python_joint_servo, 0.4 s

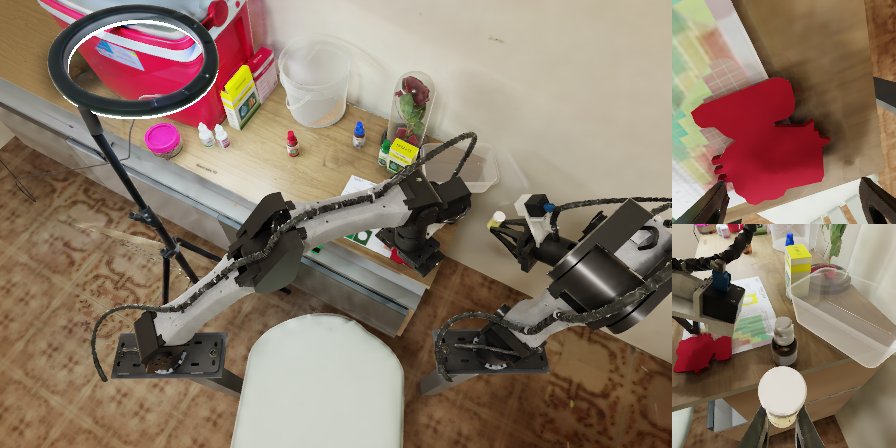R joints -51 86 35 -53 -65 -105, 222 -340 86, 64 66 -40, 71 -71 -4, 19. L joints -67 146 133 -72 4 -20, 187 -164 22, -3 -9 -100, -74 -67 9, 87. Camera -147 -20 827, 46 1 -89, -1 -100 -1
right.servo_j([-0.891, 1.507, 0.603, -0.932, -1.141, -1.825])
right.gripper.move(0.019)
left.servo_j([-1.170, 2.556, 2.320, -1.263, 0.066, -0.342])
left.gripper.move(0.087)

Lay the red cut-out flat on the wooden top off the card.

right.servo_j([-0.891, 1.506, 0.603, -0.932, -1.141, -1.825])
right.gripper.move(0.005)
left.servo_j([-1.170, 2.547, 2.324, -1.244, -0.033, -0.345])
left.gripper.move(0.088)
